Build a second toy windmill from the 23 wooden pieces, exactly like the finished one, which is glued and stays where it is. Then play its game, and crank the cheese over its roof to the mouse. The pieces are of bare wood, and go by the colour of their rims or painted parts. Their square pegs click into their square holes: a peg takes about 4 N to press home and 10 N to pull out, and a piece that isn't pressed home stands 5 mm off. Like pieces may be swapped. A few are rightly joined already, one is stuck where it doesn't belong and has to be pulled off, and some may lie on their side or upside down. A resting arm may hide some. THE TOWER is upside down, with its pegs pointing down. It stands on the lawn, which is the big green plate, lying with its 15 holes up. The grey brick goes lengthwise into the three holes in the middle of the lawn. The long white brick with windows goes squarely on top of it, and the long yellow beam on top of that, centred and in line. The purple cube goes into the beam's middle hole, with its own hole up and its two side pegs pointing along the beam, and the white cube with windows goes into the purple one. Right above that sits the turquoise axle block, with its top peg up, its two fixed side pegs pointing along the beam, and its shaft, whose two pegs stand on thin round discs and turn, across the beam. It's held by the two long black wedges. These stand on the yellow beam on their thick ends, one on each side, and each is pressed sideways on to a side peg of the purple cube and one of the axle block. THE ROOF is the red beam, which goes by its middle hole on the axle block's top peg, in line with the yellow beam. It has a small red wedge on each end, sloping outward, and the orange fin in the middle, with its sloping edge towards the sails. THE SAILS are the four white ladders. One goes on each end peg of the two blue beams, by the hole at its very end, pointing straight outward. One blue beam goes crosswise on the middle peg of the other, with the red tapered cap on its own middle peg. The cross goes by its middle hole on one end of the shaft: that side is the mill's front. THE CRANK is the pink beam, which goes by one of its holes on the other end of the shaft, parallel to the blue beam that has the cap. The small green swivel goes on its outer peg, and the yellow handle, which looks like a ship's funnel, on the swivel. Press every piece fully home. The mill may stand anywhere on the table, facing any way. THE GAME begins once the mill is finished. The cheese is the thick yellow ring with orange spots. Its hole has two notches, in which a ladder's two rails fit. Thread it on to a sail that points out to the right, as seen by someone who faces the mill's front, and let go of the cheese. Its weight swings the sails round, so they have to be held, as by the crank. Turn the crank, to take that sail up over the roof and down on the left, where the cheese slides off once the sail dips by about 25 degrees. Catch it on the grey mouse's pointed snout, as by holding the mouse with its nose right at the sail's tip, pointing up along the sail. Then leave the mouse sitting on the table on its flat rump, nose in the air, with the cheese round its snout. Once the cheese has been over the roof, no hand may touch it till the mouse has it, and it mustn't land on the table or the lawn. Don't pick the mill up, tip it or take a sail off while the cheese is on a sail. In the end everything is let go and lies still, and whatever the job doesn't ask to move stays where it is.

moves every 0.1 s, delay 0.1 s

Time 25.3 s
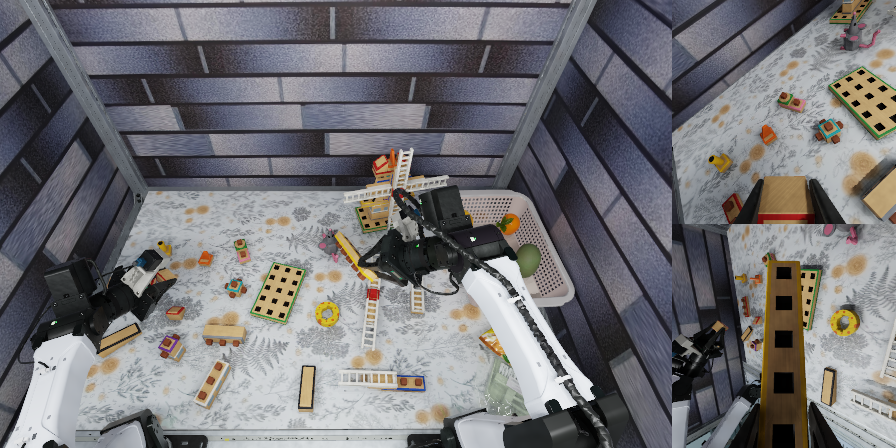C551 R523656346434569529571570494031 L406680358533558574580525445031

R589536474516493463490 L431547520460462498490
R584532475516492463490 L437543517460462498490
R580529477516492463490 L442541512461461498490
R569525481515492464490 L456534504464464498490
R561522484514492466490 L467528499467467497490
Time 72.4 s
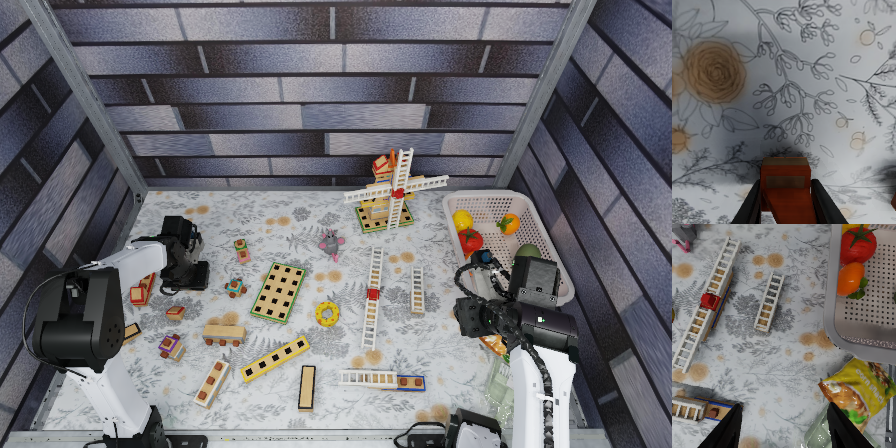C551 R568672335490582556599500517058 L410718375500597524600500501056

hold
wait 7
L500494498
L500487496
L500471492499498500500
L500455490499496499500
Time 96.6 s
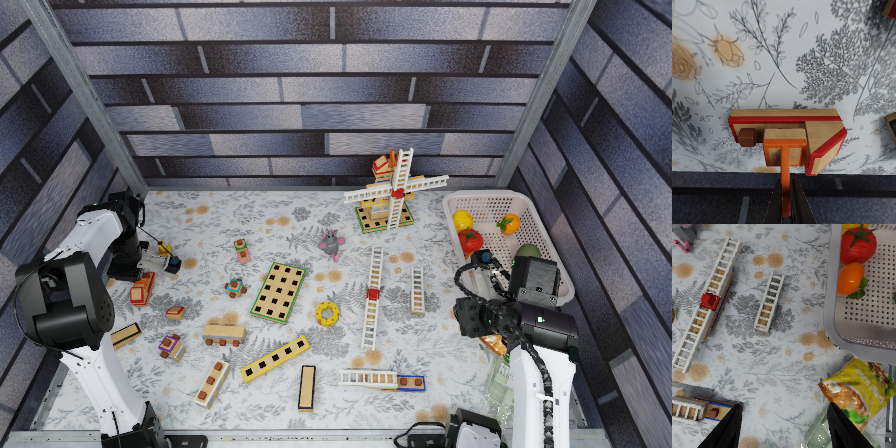C551 R568672335490582556599500517058 L374705372474597499505500400005

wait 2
L500503500499500500496
L500506500
L502508499498500499496
L503510497497500498496
L505512495496500497496
L506516493494500496496
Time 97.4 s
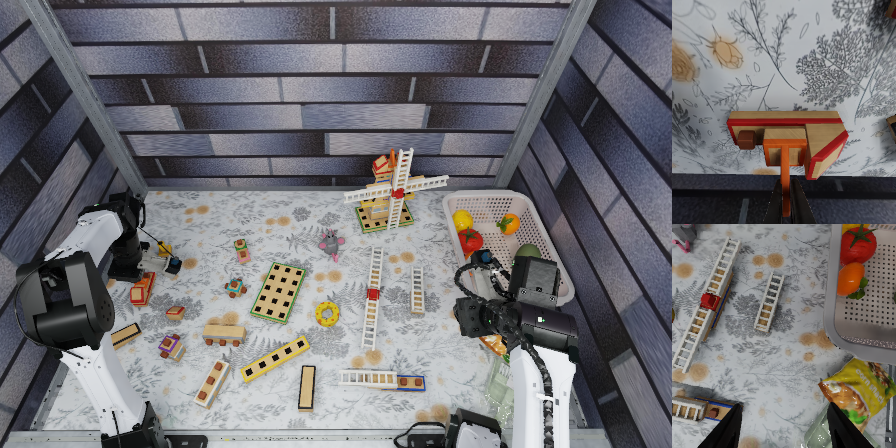C551 R568672335490582556599500517058 L374706372474597499505500400005

L508519491493500495496
L509522489492500494496
L509520489493500494496
L509518489493500495496
L509518489493500495496
L509518489493500495496
L504505495497500498496
L499491501501500501496
L499492500
L500492500
L500493500
L500493500
L500492500
L500492500
L500493500
L500493500
L500492500
L500493500
L500493500
L500492500
L500493500
L500492500
L500493500
L500490500
L500488500
L500488500
L500488500
L499488500
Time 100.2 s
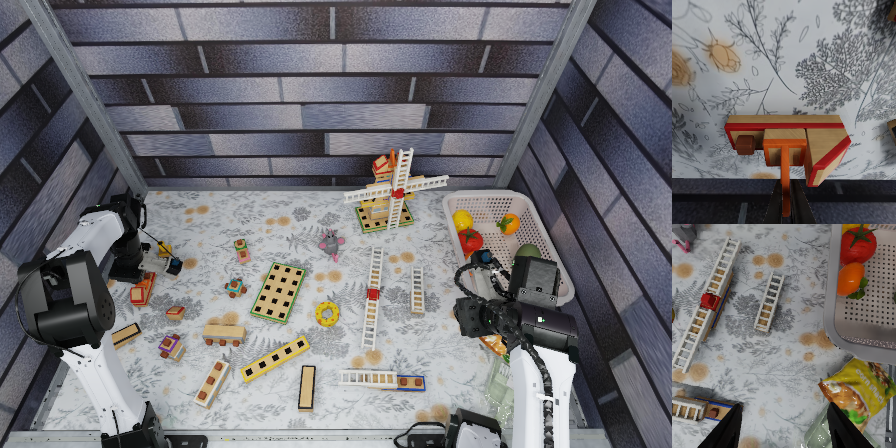C551 R568672335490582556599500517058 L374707371474597497505499400005

L499488501
L499489502
L499490502
L499491502
L499491502
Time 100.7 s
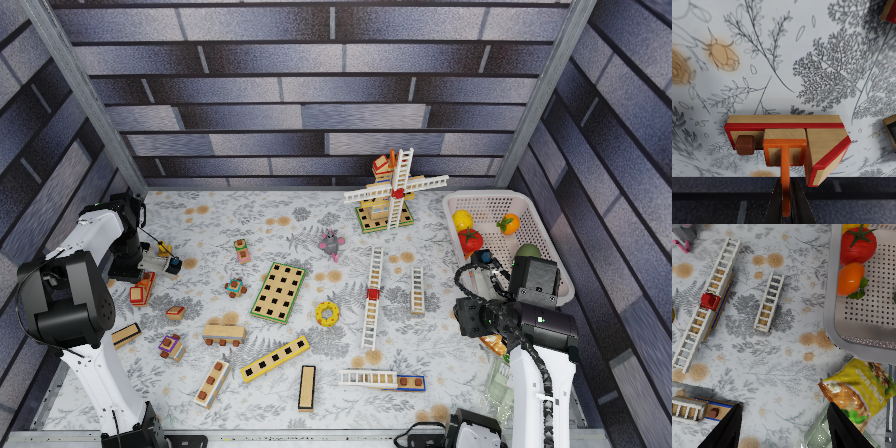C551 R568672335490582556599500517058 L374706371475597497505498400005

L499492502
L499492502
L499492502
L499492502
L499491502
L499492502
L499492502
L499493501
L499493501
L499494501
L499494501
L499494501
L499494501
L499494501
L499494501
L499495501
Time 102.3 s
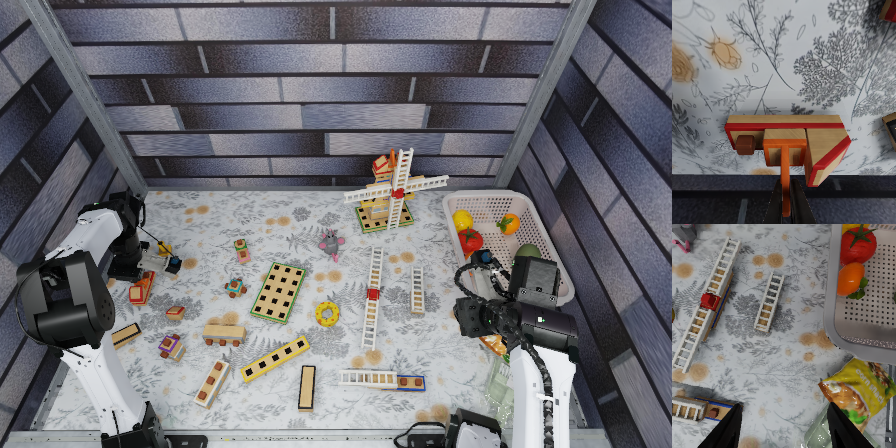C551 R568672335490582556599500517058 L374705371474597498505499400005

L499496501
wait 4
L500503500
L500506500
L500507500
L500510500
L500513500
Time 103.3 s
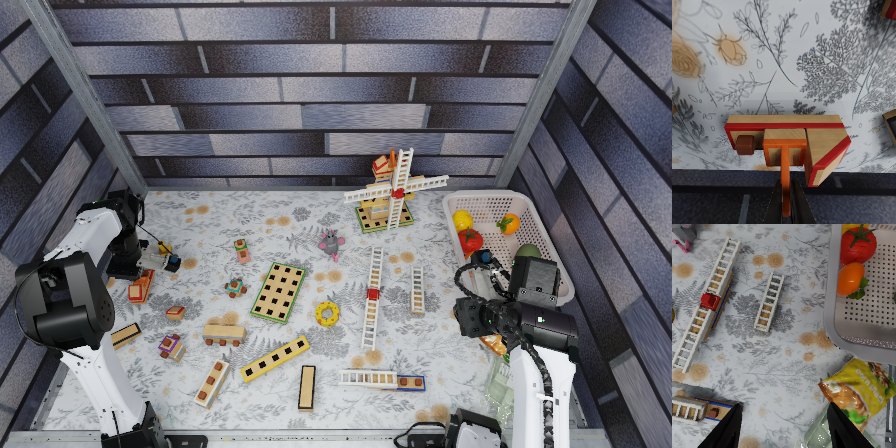C551 R568672335490582556599500517058 L374704372474597499505500400005

L501514499
L501512498
L501511498
L501510498499500499514
L501510498498500499514
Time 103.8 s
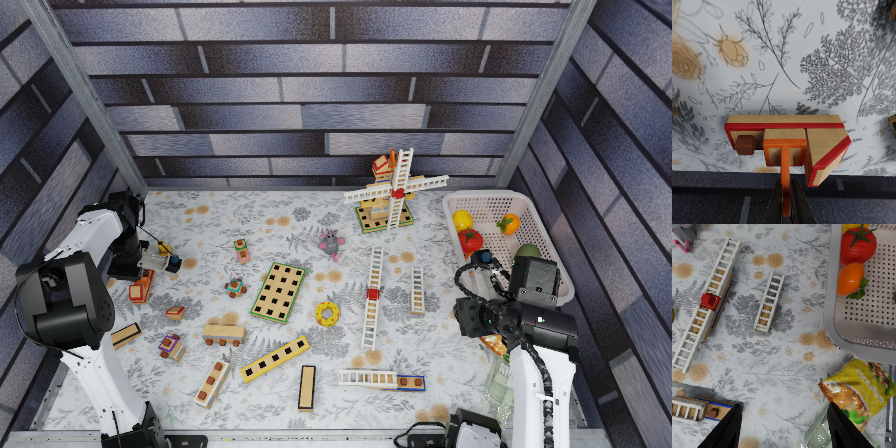C551 R568672335490582556599500517058 L374706372474597499505501400007

L501509498498500499511
L500509498
L500509498
L500509498
L500509498
L500509498
L500509498
L501509498
L501508498
L501508498
L500508498
L500508498
L500508498
L501508498
L501508498
L501507498
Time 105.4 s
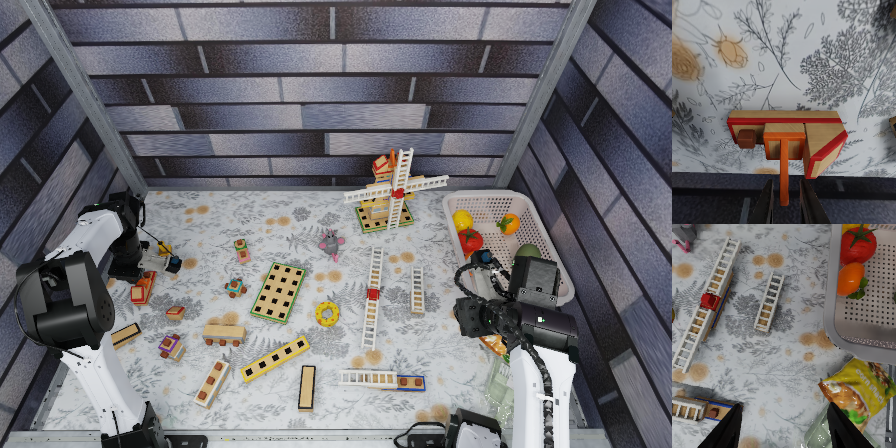C551 R568672335490582556599500517058 L374706372474597499505500400018

L500505499
L500505499
L500504499
L500503499
L500503499
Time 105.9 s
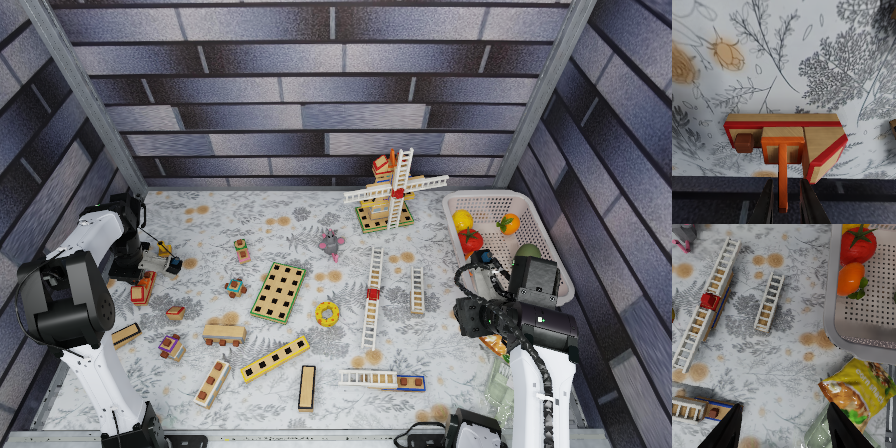C551 R568672335490582556599500517058 L374707372474597498505500400018

L501503499
L501503499
L500503499
L500503499
L500503499
L501503499
L500503499
L500503499
L502495499
L504488500
L509474499500498500500
L513461500501495500500
L522465493503479497540
L527473484505463495540
L534485473506450492529
